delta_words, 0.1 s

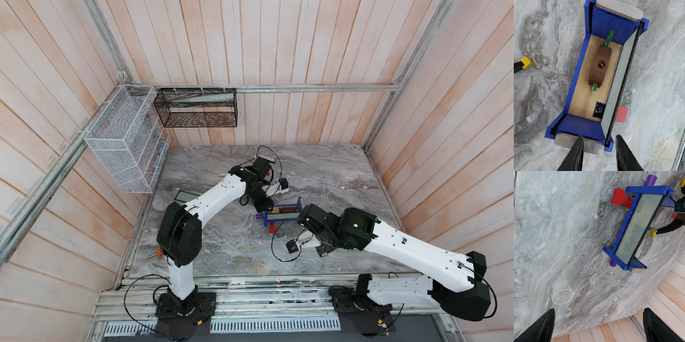R 186 683 294, -7 89 45, -39 -43 81, 80. L 44 745 425, 43 90 6, 36 -11 -93, 30. Camera 880, 0 78 63, 100 0 0

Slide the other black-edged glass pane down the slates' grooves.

R right 0 tipaway 0 open 1 L left 34 up 19 away 10 tipnear 2 ccw 14 tipleft 2 open 5
